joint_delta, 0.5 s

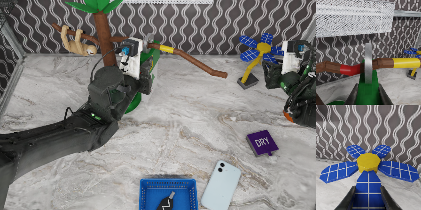R joints -12 110 62 34 -22 -5, 543 -356 170, 96 18 -23, 18 -98 -1, 36. L joints -33 101 60 41 -11 -1, 467 36 258, 92 -38 -3, -38 -93 0, 27. Camera 0 4 714, 57 0 -82, 0 -100 1

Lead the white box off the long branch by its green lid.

R500500500500500500464 L463514521484497502473
